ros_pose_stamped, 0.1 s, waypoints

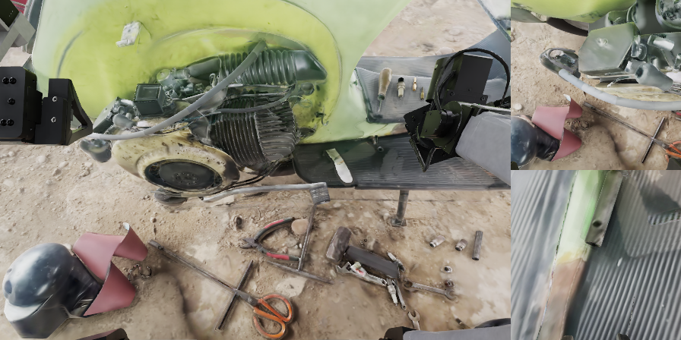R 397 -358 323, 50 -49 -72, -87 -33 -37, 27. L 268 257 506, 45 0 -89, 1 -100 0, 92. Camera 55 0 755, 52 0 -86, 0 -100 0
right_pose: {position: {x: 0.3967, y: -0.3582, z: 0.3233}, orientation: {x: 0.725, y: -0.576, z: 0.375, w: 0.040}}
right_gripper: {position: 0.0273}
left_pose: {position: {x: 0.2684, y: 0.2574, z: 0.5062}, orientation: {x: 0.973, y: 0.006, z: 0.232, w: 0.000}}
left_gripper: {position: 0.0920}

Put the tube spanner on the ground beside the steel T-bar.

right_pose: {position: {x: 0.4227, y: -0.3859, z: 0.3246}, orientation: {x: 0.691, y: -0.619, z: 0.367, w: 0.066}}
right_gripper: {position: 0.0268}
left_pose: {position: {x: 0.2683, y: 0.2573, z: 0.5063}, orientation: {x: 0.973, y: 0.005, z: 0.233, w: 0.000}}
